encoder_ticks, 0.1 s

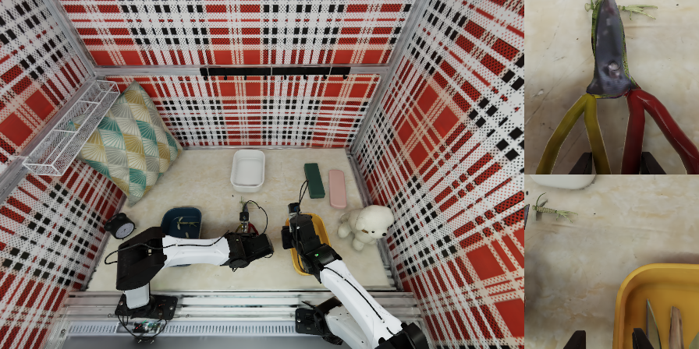R joints 30 58 33 -18 7 10, 274 -171 125, 67 25 -70, 29 -95 -7, 29. L joints -66 110 68 -32 -40 -65, 259 -9 55, 67 7 -74, 8 -100 -2, 30. Camera -72 -103 892, 61 5 -79, 8 -100 0
2384,2712,2419,1840,2123,2166,29,1296,3298,2824,1684,1589,1313,30

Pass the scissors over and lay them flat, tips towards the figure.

2389,2724,2408,1848,2143,2159,28,1296,3293,2821,1686,1589,1312,0
